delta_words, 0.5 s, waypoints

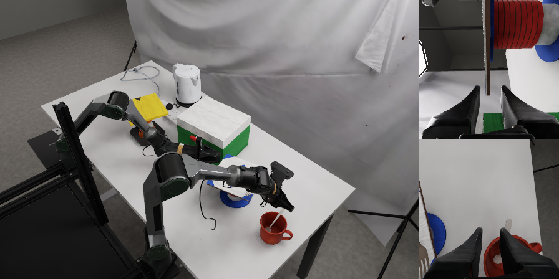R 221 893 685, 39 85 36, 66 2 -75, 22. L 25 926 910, 97 1 -23, 0 100 0, 26. Camera 1037, 0 68 74, 100 0 0

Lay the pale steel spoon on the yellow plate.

R right 6 up 1 near 21 cw 3 tipright 2 open 1 L right 0 close 1
